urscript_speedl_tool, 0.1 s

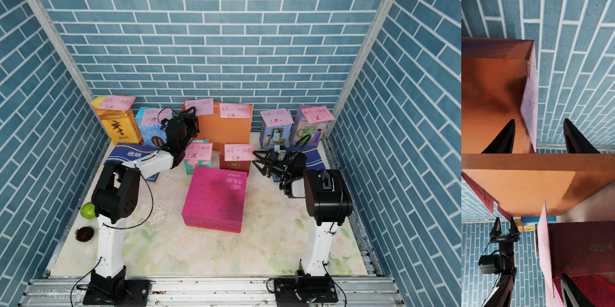R 111 726 583, -82 7 56, 5 100 -5, 50. L -147 621 731, 20 1 98, -8 -100 2, 53. Camera 874, 1 77 64, 100 -1 0

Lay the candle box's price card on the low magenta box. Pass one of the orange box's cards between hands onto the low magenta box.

speedl(in_tool([0.000, 0.000, 0.000, 0.00, 0.00, 0.00]), a=5) # right
rq_move(128) # right
speedl(in_tool([0.000, 0.000, 0.000, 0.00, 0.00, 0.00]), a=5) # left
rq_move(121) # left
